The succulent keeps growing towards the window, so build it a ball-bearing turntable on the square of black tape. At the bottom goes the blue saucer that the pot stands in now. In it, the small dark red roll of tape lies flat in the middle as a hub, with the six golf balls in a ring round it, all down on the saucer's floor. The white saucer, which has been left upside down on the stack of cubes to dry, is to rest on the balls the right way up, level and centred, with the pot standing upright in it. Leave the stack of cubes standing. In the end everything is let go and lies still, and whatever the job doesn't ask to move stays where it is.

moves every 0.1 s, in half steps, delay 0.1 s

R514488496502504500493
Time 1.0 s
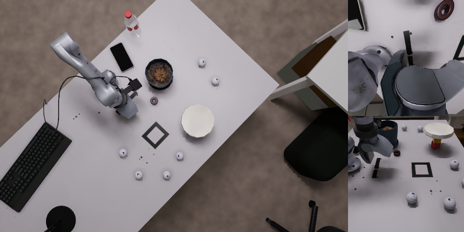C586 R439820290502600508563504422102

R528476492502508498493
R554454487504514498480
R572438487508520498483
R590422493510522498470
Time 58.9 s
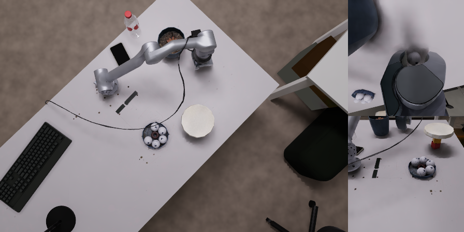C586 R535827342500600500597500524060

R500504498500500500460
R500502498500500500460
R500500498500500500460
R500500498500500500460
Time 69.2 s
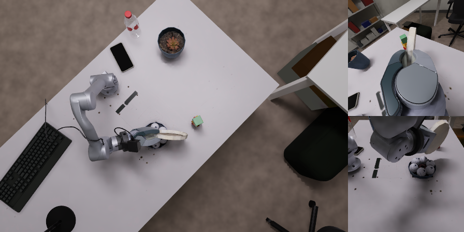C586 R481792248591534522510533406021

R448514491580530499490
R448524489580530499490
R448536491580530499490
R446544493582530497490
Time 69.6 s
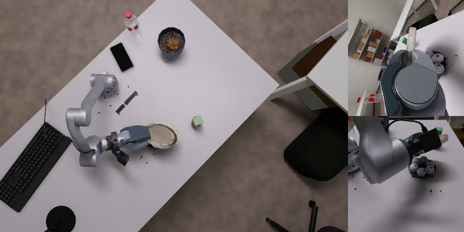C586 R470795247596522519494581441021

R448548493576530495490
R452552494568528495490
R468534496544518494490
R482518498524510494490
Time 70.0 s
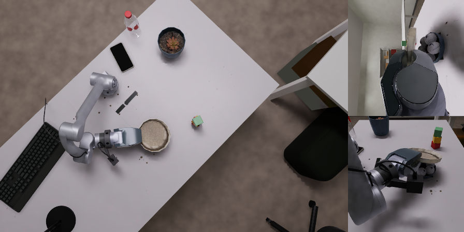C586 R460805247599510508490599495021

R492508498510506498490
R498502498
hold
hold
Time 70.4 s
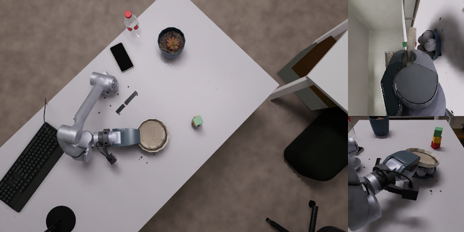C586 R459806247599509506491600500021

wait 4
R502516498500500500506
R506532496
R506536498
R502536502
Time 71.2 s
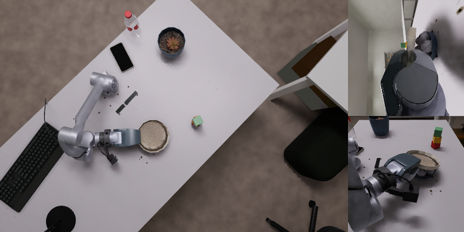C586 R460810246599509506491600499021

R500536502
R500534500
R500526500
R502520500
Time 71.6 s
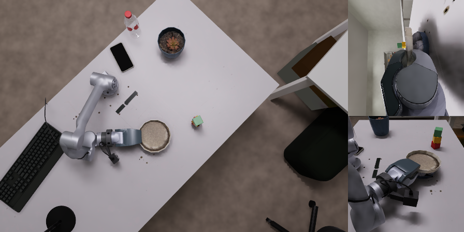C586 R460817246599509506491600500020

R502512500
R500504500
R500502500500500500514
R500502500500500500511
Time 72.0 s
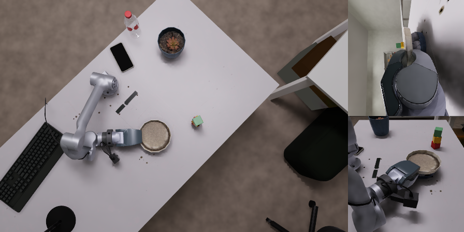C586 R460819246599509506491600500023

R500502500500498500506
hold
hold
hold
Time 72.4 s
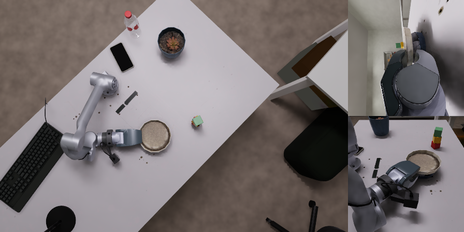C586 R460819246599509507491600500031

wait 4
R484498500
R470496498
R462486492496504500500
R460478490492502502500
R476458492480500508500
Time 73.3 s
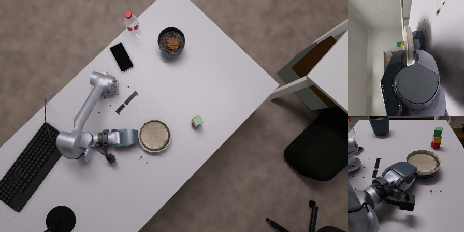C586 R455817246599509507491600498031

R494442492470498510500
R518450518474482510500
R534464540482470512500
R547472570484454514500
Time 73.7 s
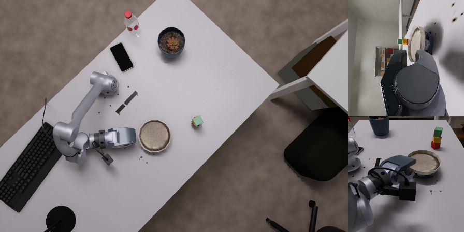C586 R455808248598517513486597480031

R553474593484440516500
R549478608480428520500
R543482616478422522500
R547492608478420526500
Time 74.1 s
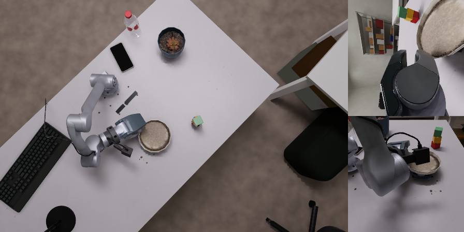C586 R465803271574536556488590459031

R553502599476418530500
R567510591470420532500
R577514587468422532500
R583508591462428524500
